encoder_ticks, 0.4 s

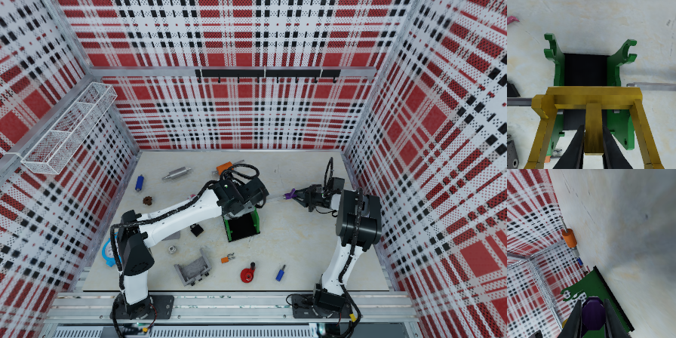R joints -15 114 57 0 -63 56, 416 -258 59, 46 80 -37, -47 -14 -87, 20. L joints -58 111 105 -68 -29 -73, 293 -16 177, 52 4 -85, 29 -95 13, 16. Camera -124 -71 879, 65 0 -76, 0 -100 0
1881,3340,2691,2052,1328,2686,20,1388,3312,3244,1276,1723,1215,16

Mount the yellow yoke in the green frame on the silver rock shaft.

1881,3340,2691,2052,1328,2686,0,1404,3368,3322,1198,1752,1231,0
